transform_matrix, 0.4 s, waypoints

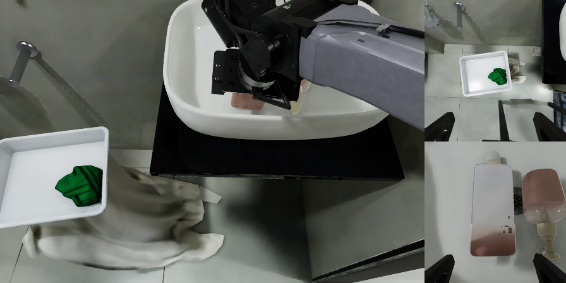R 419 -55 140, 55 -4 -83, -9 -100 -1, 92. L 274 361 311, 49 2 -87, 2 -100 -1, 92. Camera 57 0 554, 49 3 -87, 3 -100 -2
right matrix: 0.829 -0.090 0.552 0.419 -0.083 -0.996 -0.038 -0.055 0.553 -0.014 -0.833 0.140; gripper: 0.092
left matrix: 0.873 0.017 0.488 0.274 0.010 -1.000 0.018 0.361 0.488 -0.011 -0.873 0.311; gripper: 0.092

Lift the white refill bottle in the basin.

right matrix: 0.825 -0.099 0.556 0.456 -0.102 -0.994 -0.026 -0.055 0.555 -0.035 -0.831 0.092
